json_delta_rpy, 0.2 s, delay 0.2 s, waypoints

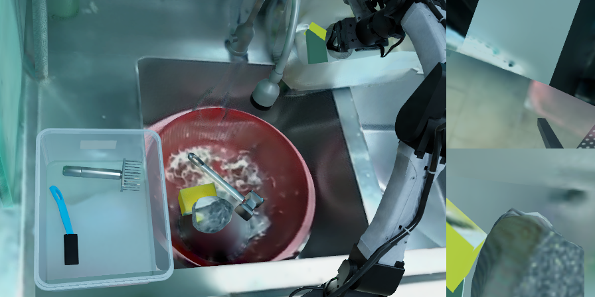R 459 -601 421, 36 -12 -92, -22 -98 4, 60. L 270 478 621, 44 -2 -90, 1 -100 3, 92. Camera 75 193 1175, 28 -45 -85, -46 -84 29

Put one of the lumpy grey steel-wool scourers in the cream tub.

{"right": {"position": {"x": -12.7, "y": 18.4, "z": 60.0}, "rotation": {"roll": -5.8, "pitch": -7.8, "yaw": 5.9}}, "left": {"position": {"x": 0.1, "y": -0.1, "z": 0.2}, "rotation": {"roll": 0.0, "pitch": -0.1, "yaw": -0.1}}}
